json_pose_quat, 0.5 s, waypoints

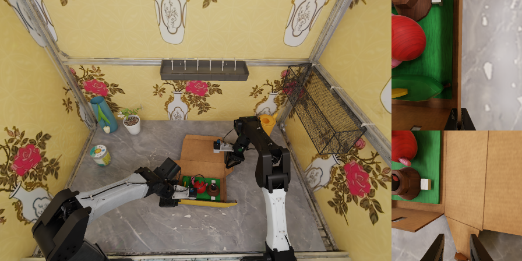R 404 -191 63, -29 39 -87, 94 -6 -33, 27. L 232 41 69, 5 -39 -92, -99 10 -9, 2. Camera -68 -16 845, 66 -2 -75, -2 -100 1
{"right": {"position": [0.404, -0.191, 0.063], "rotation": [0.250, -0.728, -0.638, -0.023], "gripper": 0.027}, "left": {"position": [0.232, 0.041, 0.069], "rotation": [0.113, 0.652, -0.732, 0.163], "gripper": 0.002}}

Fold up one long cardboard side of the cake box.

{"right": {"rotation": [0.250, -0.728, -0.638, -0.022], "gripper": 0.028}, "left": {"position": [0.227, 0.045, 0.064], "rotation": [0.150, 0.661, -0.726, 0.117], "gripper": 0.000}}
